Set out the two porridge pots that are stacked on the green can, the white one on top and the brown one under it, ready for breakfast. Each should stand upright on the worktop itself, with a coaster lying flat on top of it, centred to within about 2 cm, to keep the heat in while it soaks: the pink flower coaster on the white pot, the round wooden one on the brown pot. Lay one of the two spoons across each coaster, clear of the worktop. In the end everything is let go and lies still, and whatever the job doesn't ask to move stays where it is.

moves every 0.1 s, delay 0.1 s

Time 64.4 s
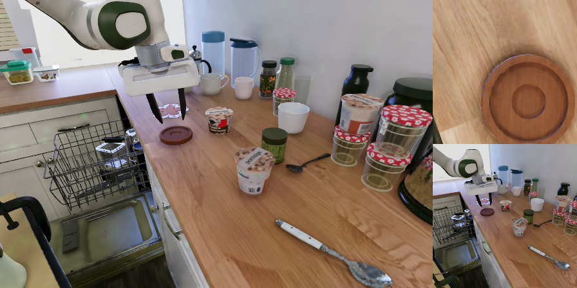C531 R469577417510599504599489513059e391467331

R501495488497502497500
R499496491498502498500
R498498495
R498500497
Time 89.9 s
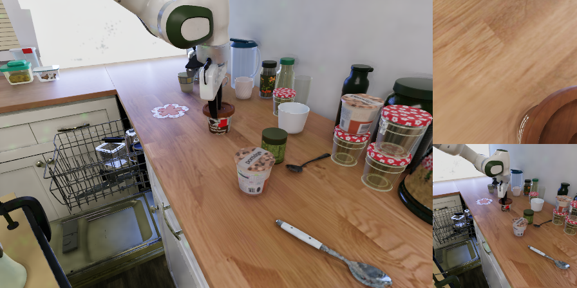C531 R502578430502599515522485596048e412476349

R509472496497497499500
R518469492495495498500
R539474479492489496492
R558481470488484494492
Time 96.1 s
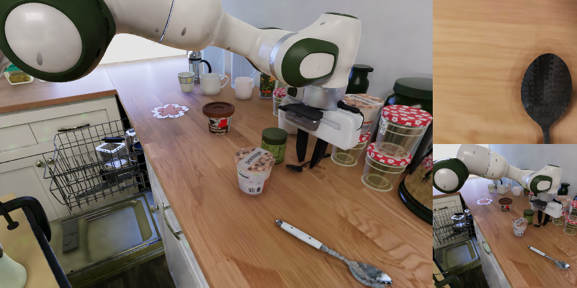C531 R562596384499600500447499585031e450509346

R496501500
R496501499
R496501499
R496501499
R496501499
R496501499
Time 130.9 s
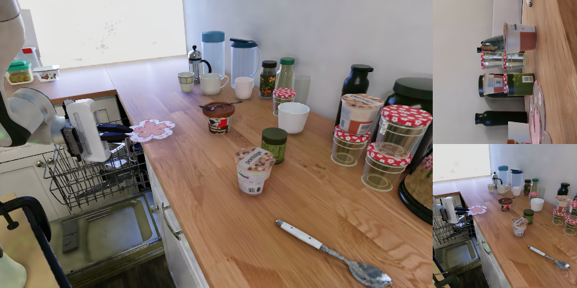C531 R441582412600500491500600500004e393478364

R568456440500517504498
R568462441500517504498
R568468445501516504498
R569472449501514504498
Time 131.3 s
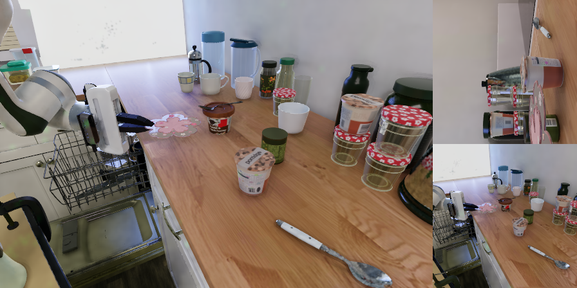C531 R462571396597503474497600500003e391470347

R570476451501514504498
R570479452502514504498
R571482454502514505498
R573484458503514505498
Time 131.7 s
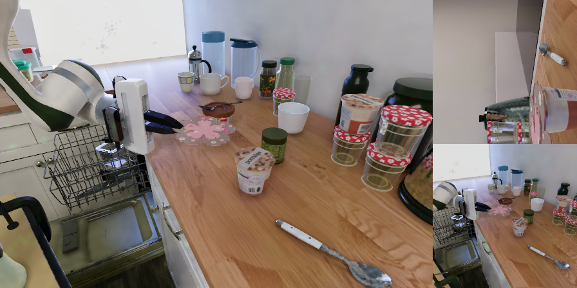C531 R484566381591506460494600501003e391468340

R569489463504512505498
R565493468504511504498
R547503479503508503498
R531512490502506503498
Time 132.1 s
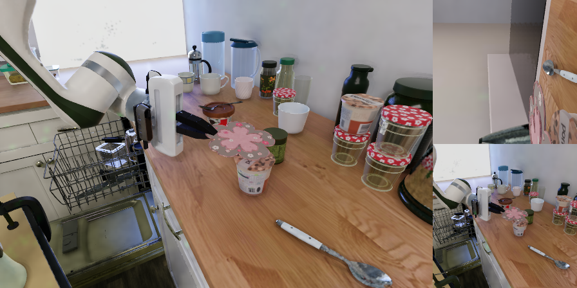C531 R503563367585512449490599506003e395468337

R517519500501503502498
R510521505
R507514505
R507507504
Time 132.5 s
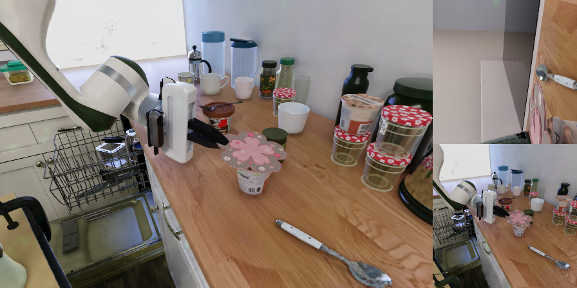C531 R508568365583514446487599506003e400469339

R507500503
R506497503
R506497503
R505497502
R505497502
R505497502
R505497502
R505497502
R505497502
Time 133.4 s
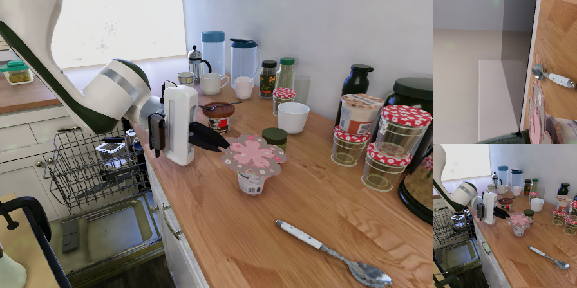C531 R508570366583515447487599507003e402470340

R504498501
R503500500
hold
hold
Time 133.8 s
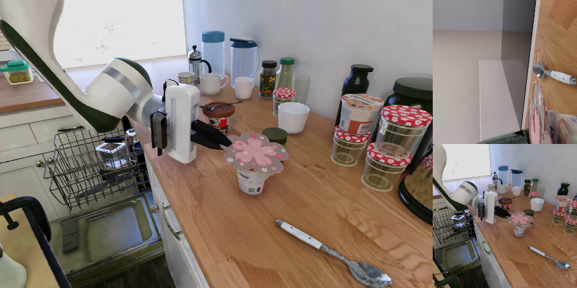C531 R509570366583514446488599508003e403470341

hold
hold
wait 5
R499499501499500500540
R499499501499500500540
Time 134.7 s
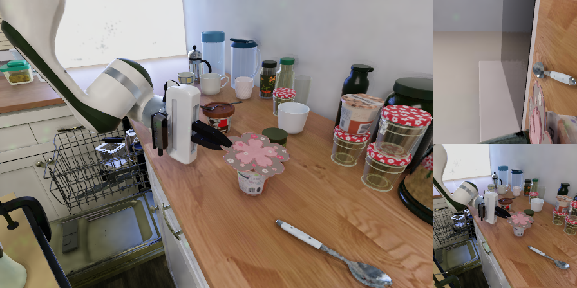C531 R509570366583514446488599508009e403471341

R499500500500500500540
R500500500500500500526
R500500500500500500512
hold
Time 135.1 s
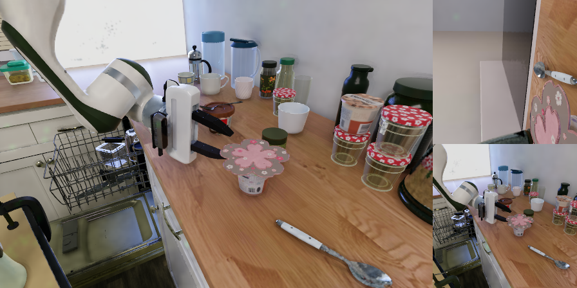C531 R509569366583514446488599508058e403471341

hold
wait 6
R490499505
R481497511
R471495517
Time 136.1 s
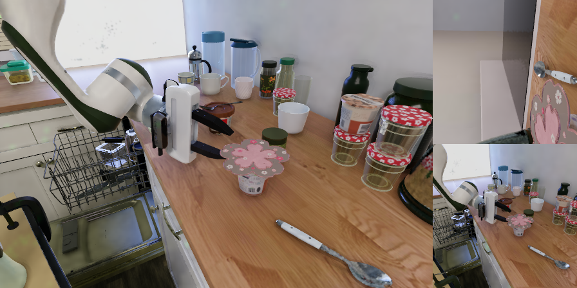C531 R509569367583514446489599507060e403471341

R462494519
R461487512505508502500
R465480504509513503500
R480469489517521504494
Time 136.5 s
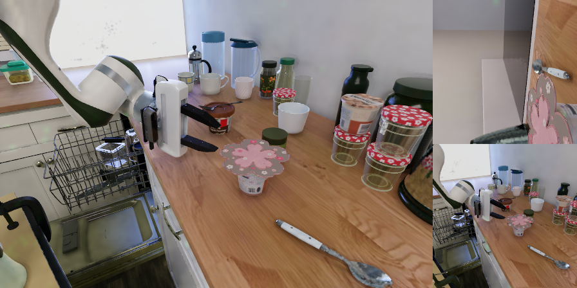C531 R501568373583514445489599509060e401470342

R495461478522527506494
R509461469526530508492
R518465463528530510495
R525474462530529511494
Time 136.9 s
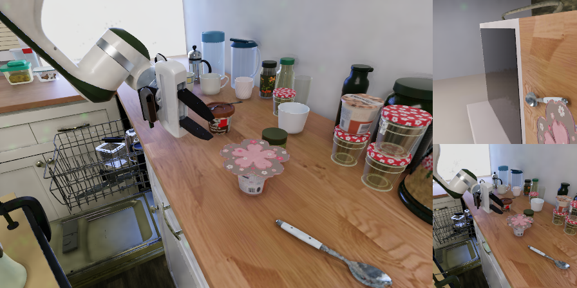C531 R500559368566528430492595531051e397469339

R528482463531528511500
R531488465532526511494
R532491468532525510500
R535495470532524510500
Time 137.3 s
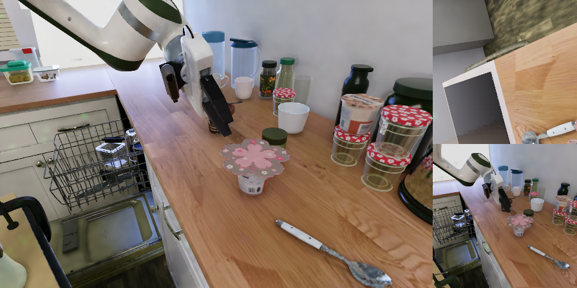C531 R509553354540554425499581558044e398468334

R538498472532524509500
R543503474532524508500
R548506475532524507500
R552509475531523505500
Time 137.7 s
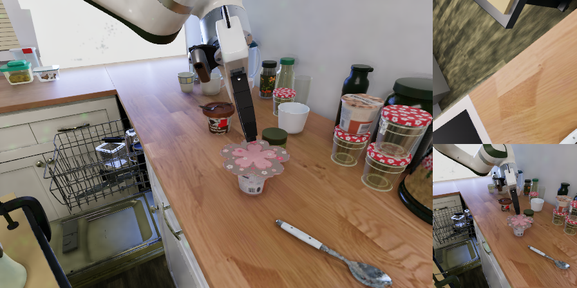C531 R519552341516577438514561578043e404469332

R555510475530523503500
R557512475530523501500
R558513475529523499500
R561515474528523497500
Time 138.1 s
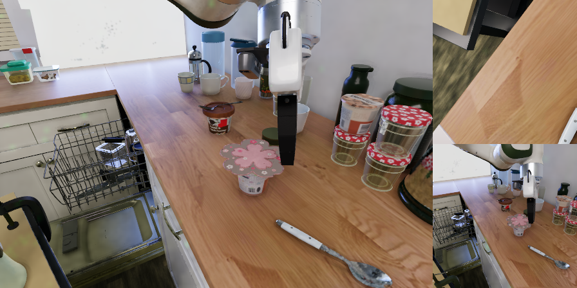C531 R532556328499592460535538586043e417474330

R563517473527523496500
R564520474525522494500
R564522475523521492500
R554521483518516492500
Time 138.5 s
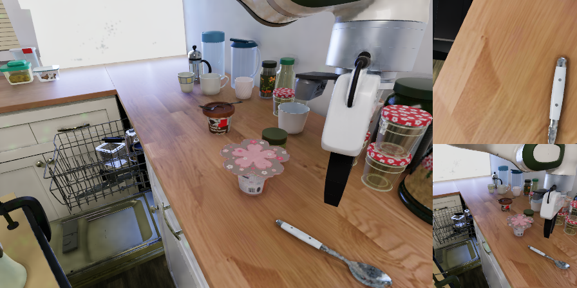C531 R546564316494599485559516580043e431482326

R543518491514513493500
R530507502509507494500
R520497510506504495500
R514489514504502495500
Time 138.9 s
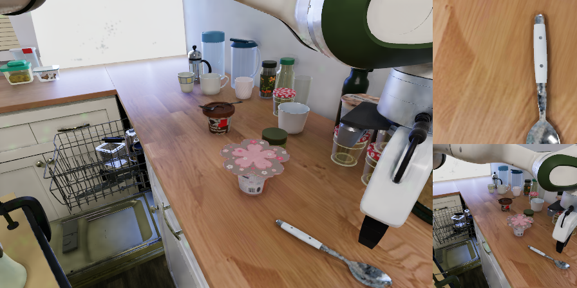C531 R556573309496600497569506572043e440490321

R511485514504501495500
R510485514504501496500
R509487513504501496500
R508487513504501496500
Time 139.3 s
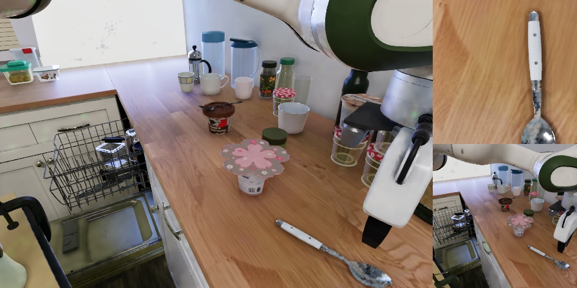C531 R557573309496600497569505572043e440490321

R508488513504501496500
R508488512503501496500
R508488512503500496500
R508488512503500496500
R508488512503500496500
R508488512503500496500
R508488512503500496500
R506489510503500497500
R503492506
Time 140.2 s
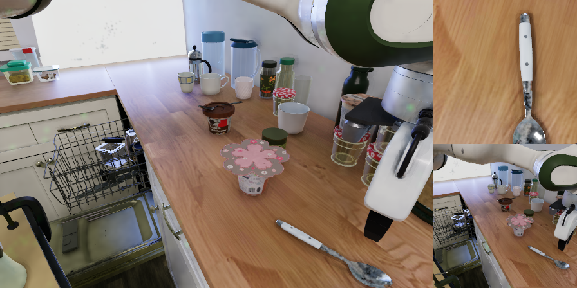C531 R559571312499600499570502572043e440490322

R500495501
R499497499
R498498499
R498498499
R498498499
R498498499
R498498499
R498498500
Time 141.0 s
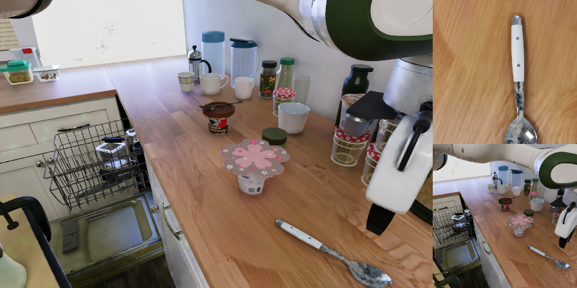C531 R560570313500600500570500572043e440490322

R498498500
R498499501
R498500501
R498501500
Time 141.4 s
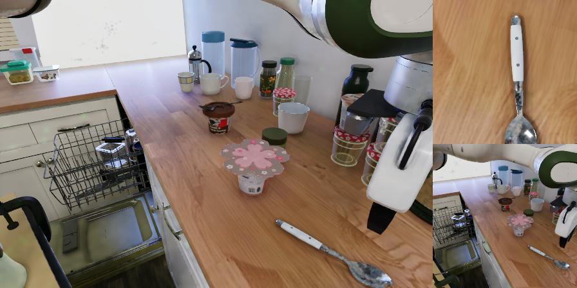C531 R560569313500600500570500571043e440490322

R498501500
R498501499
R498501499
R489509506
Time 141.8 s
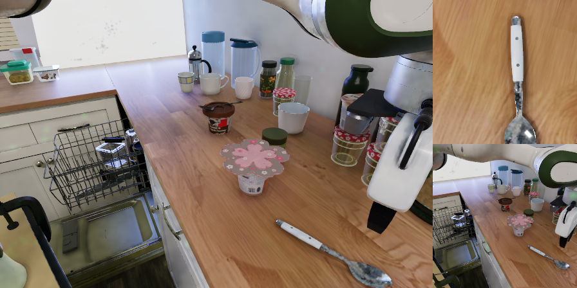C531 R560569313500600500570500572043e440490322

R480516513
R470529521
R463537526
R464545524
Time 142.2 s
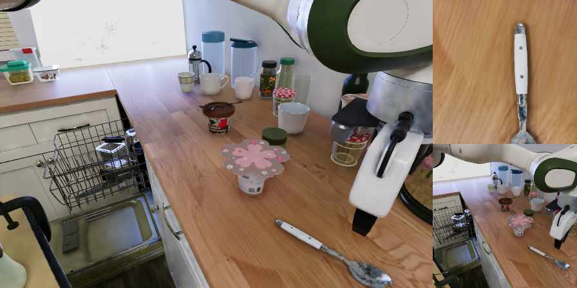C531 R556575316499600501569500573043e438488323

R467549520
R477543512
R487535507499503499500
R495525504500503499500
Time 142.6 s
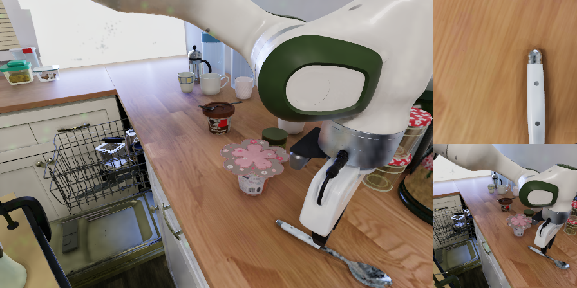C531 R547589321498600500568501573043e434485325

R500519503500503498500
R503512503500503498500
R505508504
R506505504
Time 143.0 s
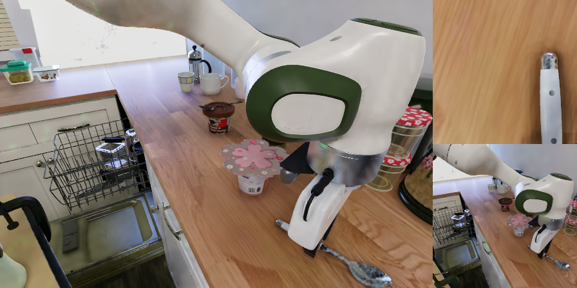C531 R545595321499600500568501573043e434485325

R506503504
R506503504
R506503504
R506503504
R506503504
R505503504
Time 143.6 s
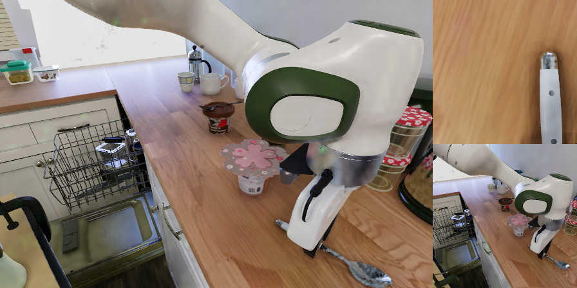C531 R545595321499600500569500572043e434485325

R504503502
R503503500
R503502498
R502501497
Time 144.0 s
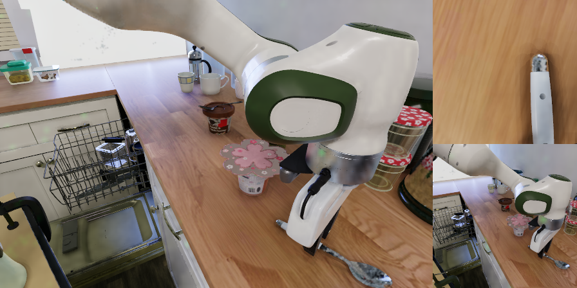C531 R546596323500600501570500571043e435485326

R502499498
R502498499
R502498500
R502498500
R502498500
R502498499
R502498499
R502498499
hold
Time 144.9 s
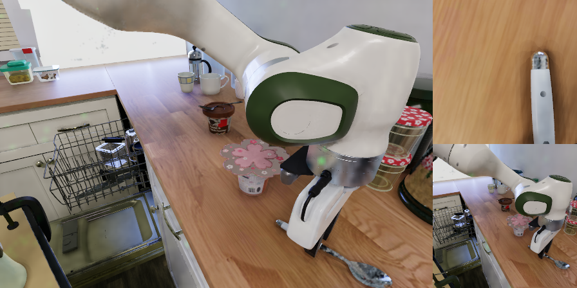C531 R546596322500600501570499571043e435485325

hold
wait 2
R499501499499499501495
R499501499499499501495
R499501499499499501490
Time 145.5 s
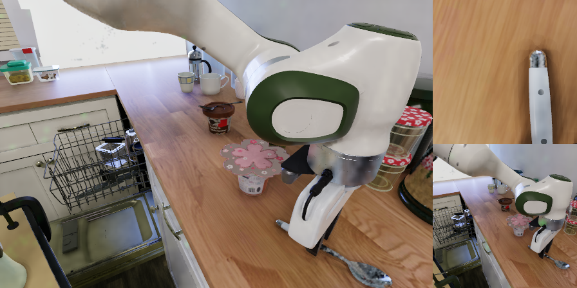C531 R546596322500600501570499571041e435485325

R499500499499499501490
R499500499499499501490
R499500499499499501490
R499500499499499501490
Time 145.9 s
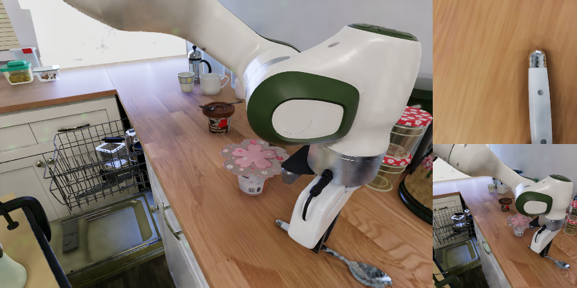C531 R546596322500600501570499571026e435485325

R499500499499499501490
R499500498499499501490
R499500499499499500492
R499500499500500500493
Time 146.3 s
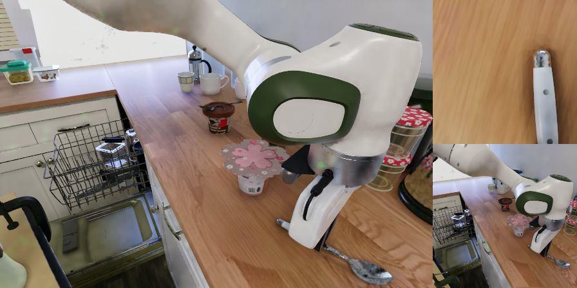C531 R546596322500600500570500572015e435485325

R499500499500500500495
R499500499500500500495
R499500499500500500505
hold
